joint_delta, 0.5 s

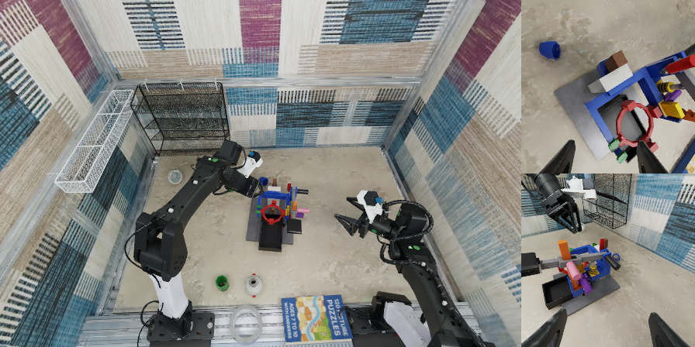R joints -11 50 27 2 -57 -19, 280 -214 223, 66 73 -21, 74 -67 -1, 73. L joints -23 106 95 -52 24 7, 389 68 186, 21 -53 -82, -62 -72 31, 54. Camera -112 48 915, 62 0 -79, -3 -100 -2

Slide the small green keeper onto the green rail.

R500500500500500500501 L509589571485323303501
